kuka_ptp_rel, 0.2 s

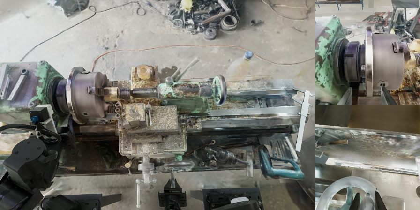R joints 98 109 46 -43 45 -77, 86 -78 924, 72 -9 -69, 1 99 -11, 17. L joints -27 42 50 -33 -25 -10, 268 256 1227, 93 1 -38, 0 -100 -1, 35. Camera 70 -24 1766, 39 -1 -92, -4 -100 -1

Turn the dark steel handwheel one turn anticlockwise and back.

R: PTP_REL {A1 -0.74, A2 15.09, A3 12.18, A4 -19.45, A5 -2.21, A6 -3.03}
R: GRIP(9.2)
L: GRIP(35.5)
